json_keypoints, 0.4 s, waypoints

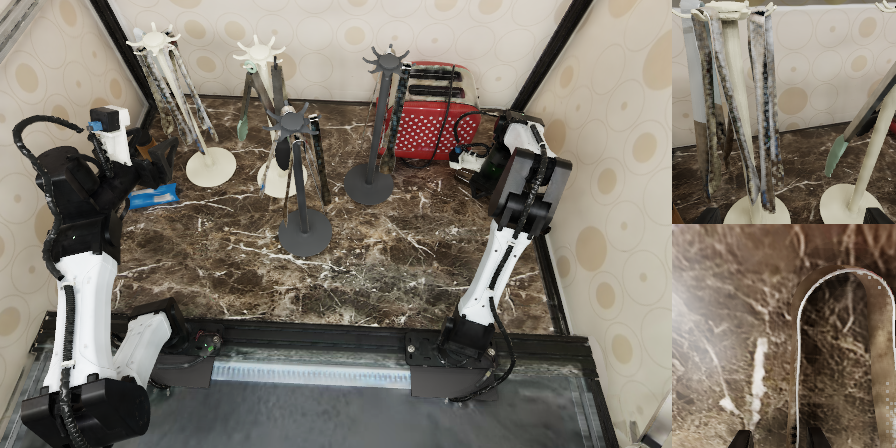R 426 -426 18, -2 2 -100, 81 -59 -3, 28. L 301 310 322, 96 -25 -14, -25 -97 1, 73. Camera -158 -40 862, 48 0 -88, 4 -100 2
{"right": {"points": [427.8, -428.7, 138.3, 406.6, -411.8, 19.0, 445.3, -440.1, 17.7]}, "left": {"points": [186.3, 340.3, 339.0, 289.6, 265.6, 322.3, 312.8, 355.3, 321.7]}}

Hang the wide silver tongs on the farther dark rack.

{"right": {"points": [427.1, -432.0, 136.8, 410.8, -415.4, 16.6, 449.3, -444.7, 17.1]}, "left": {"points": [186.2, 340.1, 339.1, 289.6, 265.5, 322.4, 312.8, 354.8, 321.9]}}
